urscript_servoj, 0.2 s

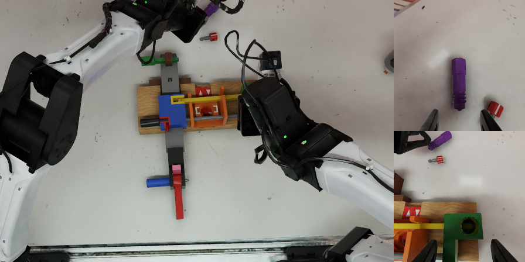R joints 36 77 39 -14 20 24, 305 -156 98, 69 6 -72, 8 -100 -1, 59. L joints -31 138 109 -17 9 10, 521 -43 54, 50 -49 -72, -70 -71 0, 42. Camera 0 0 854, 31 -5 -95, -3 -100 4
servoj([0.6357, 1.3369, 0.6794, -0.2399, 0.3551, 0.4225]) # right
rq_move(90) # right
servoj([-0.5489, 2.4151, 1.9022, -0.2991, 0.1587, 0.1758]) # left
rq_move(138) # left

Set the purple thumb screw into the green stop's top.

servoj([0.6355, 1.3285, 0.6764, -0.2362, 0.3547, 0.4213]) # right
servoj([-0.5503, 2.4304, 1.9322, -0.3246, 0.1463, 0.1582]) # left
rq_move(137) # left
